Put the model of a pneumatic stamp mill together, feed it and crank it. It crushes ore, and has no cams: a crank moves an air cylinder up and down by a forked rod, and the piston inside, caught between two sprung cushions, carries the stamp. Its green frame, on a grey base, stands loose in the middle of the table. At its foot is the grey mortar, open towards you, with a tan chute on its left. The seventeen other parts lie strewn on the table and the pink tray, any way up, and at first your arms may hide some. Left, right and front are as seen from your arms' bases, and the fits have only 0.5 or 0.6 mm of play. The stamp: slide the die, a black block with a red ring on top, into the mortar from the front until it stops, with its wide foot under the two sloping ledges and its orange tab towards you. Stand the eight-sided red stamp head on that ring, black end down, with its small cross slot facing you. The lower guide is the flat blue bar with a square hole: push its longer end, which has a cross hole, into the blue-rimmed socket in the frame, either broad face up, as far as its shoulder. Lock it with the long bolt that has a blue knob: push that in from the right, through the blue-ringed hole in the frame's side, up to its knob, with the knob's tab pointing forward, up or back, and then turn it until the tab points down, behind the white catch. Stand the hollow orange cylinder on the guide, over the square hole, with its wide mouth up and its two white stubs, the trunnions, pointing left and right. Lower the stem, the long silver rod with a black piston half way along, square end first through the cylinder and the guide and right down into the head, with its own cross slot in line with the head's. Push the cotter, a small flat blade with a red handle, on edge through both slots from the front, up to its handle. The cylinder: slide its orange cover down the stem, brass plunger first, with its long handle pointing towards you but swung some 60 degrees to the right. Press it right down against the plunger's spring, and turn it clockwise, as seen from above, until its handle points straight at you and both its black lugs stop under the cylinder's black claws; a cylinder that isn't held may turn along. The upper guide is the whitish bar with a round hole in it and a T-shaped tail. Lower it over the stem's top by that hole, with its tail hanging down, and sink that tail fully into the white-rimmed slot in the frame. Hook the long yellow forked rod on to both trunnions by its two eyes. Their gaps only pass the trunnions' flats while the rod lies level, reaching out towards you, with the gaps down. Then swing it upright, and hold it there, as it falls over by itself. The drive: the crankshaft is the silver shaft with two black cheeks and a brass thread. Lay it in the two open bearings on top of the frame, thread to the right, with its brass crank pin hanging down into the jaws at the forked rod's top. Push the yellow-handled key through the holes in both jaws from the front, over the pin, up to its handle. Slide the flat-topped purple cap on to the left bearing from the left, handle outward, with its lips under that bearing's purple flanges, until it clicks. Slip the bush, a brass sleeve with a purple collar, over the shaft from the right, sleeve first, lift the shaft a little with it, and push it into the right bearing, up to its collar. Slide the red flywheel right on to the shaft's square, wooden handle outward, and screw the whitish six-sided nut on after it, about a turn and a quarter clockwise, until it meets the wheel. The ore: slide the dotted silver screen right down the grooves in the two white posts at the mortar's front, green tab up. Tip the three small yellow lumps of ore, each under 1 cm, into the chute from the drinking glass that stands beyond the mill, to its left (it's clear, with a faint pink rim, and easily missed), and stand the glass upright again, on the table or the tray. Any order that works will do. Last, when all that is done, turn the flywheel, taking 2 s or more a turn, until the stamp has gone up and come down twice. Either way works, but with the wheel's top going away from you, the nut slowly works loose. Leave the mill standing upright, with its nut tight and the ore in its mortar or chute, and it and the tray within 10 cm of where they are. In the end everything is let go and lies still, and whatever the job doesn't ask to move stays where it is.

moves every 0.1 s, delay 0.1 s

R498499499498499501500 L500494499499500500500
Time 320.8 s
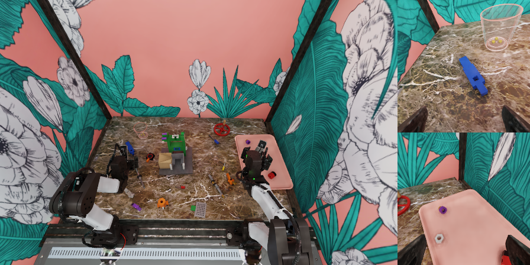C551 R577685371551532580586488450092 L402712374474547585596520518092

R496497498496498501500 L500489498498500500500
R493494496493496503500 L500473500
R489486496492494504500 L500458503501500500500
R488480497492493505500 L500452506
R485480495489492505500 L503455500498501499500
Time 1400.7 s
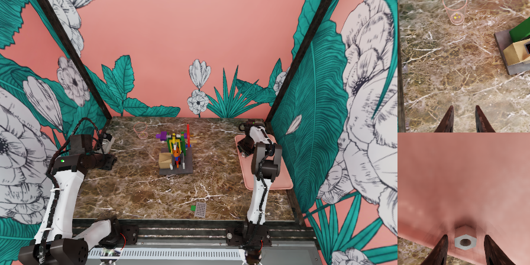C551 R571728391502600497563496422043 L406672348511585552598500480028

R500501500500501500460
R500501500500500500478
R500501500500500500478
R500501500500500500478
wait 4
R500494499
R500488499
R500480499
R500472499
R500470501
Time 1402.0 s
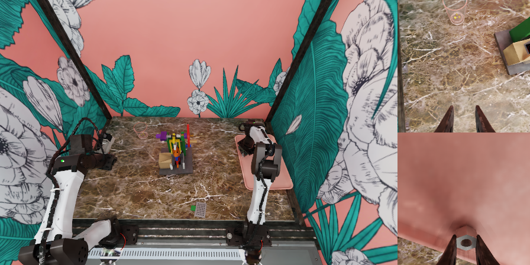C551 R571727391502600496563496422022 L406672348511585552598500480028

R500472502
R500478500
R500481500
R500483501
R500483502
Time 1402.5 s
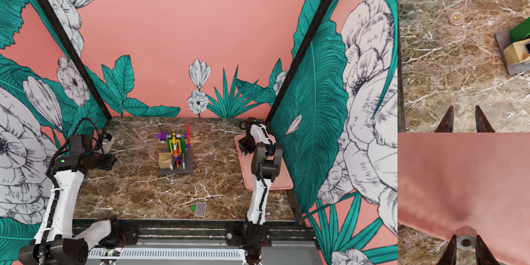C551 R571724391502600494563495423022 L406672348511585552598500480028

R500483503503500500490
R500483503503500500490
R500483503503500500490
R500483503503500500490
R500483503503500500490
R500484504503500500490
R500486503503500500490
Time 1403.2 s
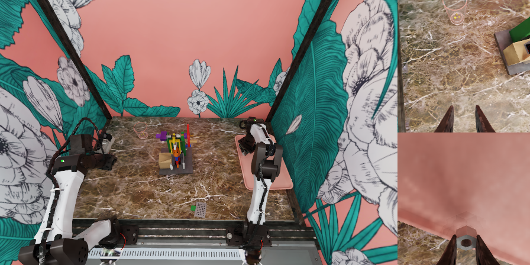C551 R571723391502600494563494423022 L406672348511585552598500480028

R500489502
R500491501
R500492501
R500492501
R500492502
R499492501
R499492502
R499491502
R499492502
R499492502
R499492502
R495494503504498502490 L506497499
R490496505505495503490 L512495499501499501500
R485496509507491505490 L525493502500500501500
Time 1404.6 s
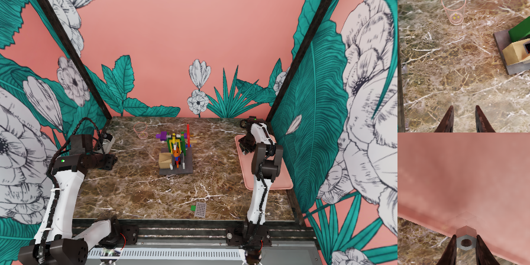C551 R571722391502600494563495422022 L407672348511585552598500480028

R482498512509487507490 L532491503500499501500
R482498512509486507490 L529490504500498501500
R480497514510485507490 L527485506502496501500
R478495515511484507490 L527481507503495501500
R477495517512483507490 L532479507503496501500
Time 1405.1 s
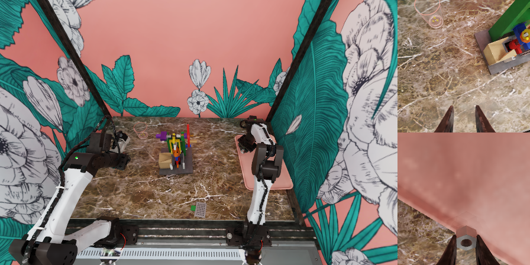C551 R568721394496600502571504430022 L424671348517586549596498470028

R479495513510486506490 L520482506503495500500
R478494514511485506490 L519484506502494501500
R477494514512485506490 L522486504502494501500
R475493516513483507490 L533483505502497501500
R478493513511486506490 L521486504502496501500
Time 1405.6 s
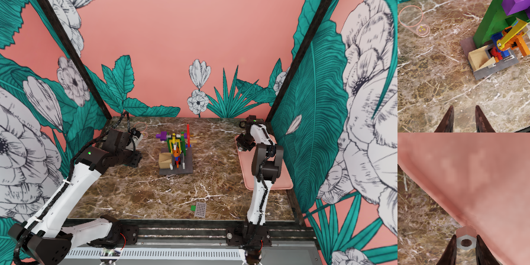C551 R563720397490599510580514441022 L439667349519585549594498466028

R478491515512485506490 L519486505502495501500
R477491514513484505490 L522486505502495502500
R475490515514483506490 L531484506503497502500
R478490513512486505490 L521487505503497501500
R477489514513485505490 L519487505502496501500
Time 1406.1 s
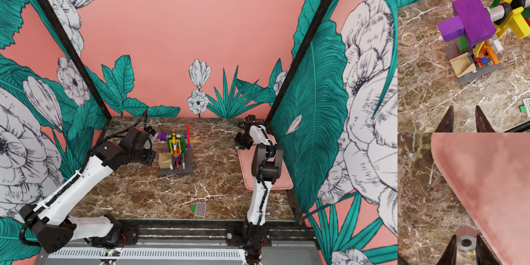C551 R559719400483597517586523455022 L453664349521585547592498462028

R476489514514484505490 L522486505502496501500
R474488514515483506490 L532483507503497502500
R472486516516481506490 L537486505502499502500
R472484517518480505490 L534487505502498502500
R474484516517481505490 L527487505502497502500
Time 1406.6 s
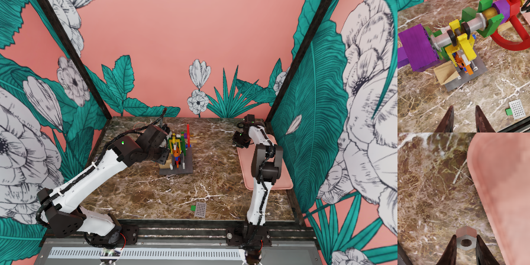C551 R554717403477594525591530471022 L469662350523586546591498458028

R472481516519480505490 L526486505502498502500
R470479517521478505490 L527485505502498502500
R468477517523476505490 L525486505502498502500
R467475517524475505490 L520488504502498502500
R467474517525474505490 L510491503502497502500
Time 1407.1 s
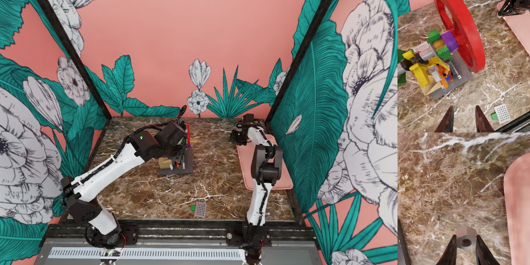C551 R547713406468588534593536496022 L484658351526585545589497454028

R467473515526474504490 L503491502502497502500
R467472514527475504490 L498492503502497501500
R466470512527475503490 L497493504503497501500
R466468512528475503490 L496493505503497501500
R467467511528475503490 L496492506503497500500
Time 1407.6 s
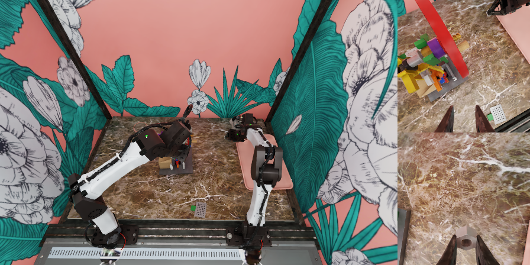C551 R540708408456579543590535526022 L488657350527585545589497454028

R467468509528475503490 L495492505503497500500
R467468507528475503490 L494492505503497500500
R467468505529475502490 L494492505503497500500
R466467503529475502490 L493492505503497500500
R466466501530475502490 L494492505503497500500
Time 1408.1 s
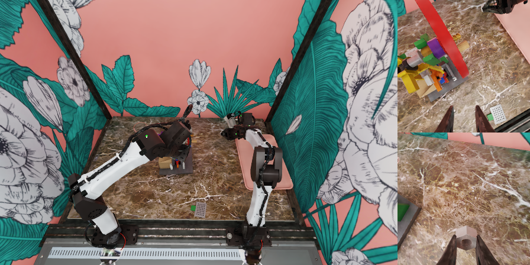C551 R533702409445567549580526554022 L488657350527585545589497454028

R467465500531475502490 L494492504503497500500
R468465498531476502490 L494492504503497500500
R468465497531476502490 L494492505503497500500
R468464495531477502490 L494492505503497500500
R469464493531477502490 L494492505503497500500
